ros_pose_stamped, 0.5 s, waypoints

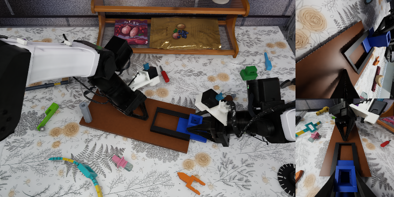R 285 -130 44, 25 84 -48, 96 -29 0, 34. L 323 2 25, -19 -59 -78, -68 -50 54, 0. Camera -30 4 590, 59 -2 -81, -2 -100 1
right_pose: {position: {x: 0.2850, y: -0.1303, z: 0.0440}, orientation: {x: -0.691, y: -0.513, z: -0.409, w: 0.303}}
right_gripper: {position: 0.0341}
left_pose: {position: {x: 0.3230, y: 0.0023, z: 0.0247}, orientation: {x: 0.866, y: -0.377, z: 0.034, w: 0.328}}
left_gripper: {position: 0.0000}

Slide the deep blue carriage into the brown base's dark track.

right_pose: {position: {x: 0.2942, y: -0.1127, z: 0.0480}, orientation: {x: -0.687, y: -0.514, z: -0.415, w: 0.302}}
right_gripper: {position: 0.0305}
left_pose: {position: {x: 0.3218, y: 0.0088, z: 0.0120}, orientation: {x: 0.875, y: -0.374, z: 0.025, w: 0.305}}
